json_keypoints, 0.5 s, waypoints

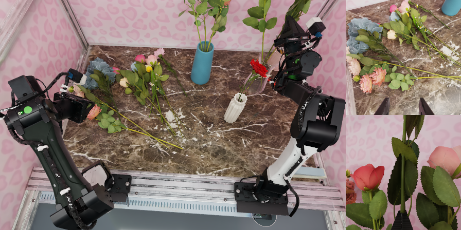R 537 -342 372, 86 19 48, 29 -95 -14, 0. L 208 334 280, 66 -24 -72, -34 -94 0, 36. Camera -122 28 871, 46 3 -89, 6 -100 0
{"right": {"points": [434.3, -364.9, 314.8, 534.2, -332.4, 373.8, 540.1, -351.7, 370.8]}, "left": {"points": [129.2, 362.3, 366.3, 198.3, 307.4, 280.3, 217.4, 360.1, 280.3]}}

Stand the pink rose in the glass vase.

{"right": {"points": [436.5, -369.0, 267.1, 538.0, -337.8, 323.8, 543.9, -356.5, 320.0]}, "left": {"points": [129.2, 362.3, 366.3, 198.1, 306.6, 280.6, 217.5, 360.0, 280.3]}}
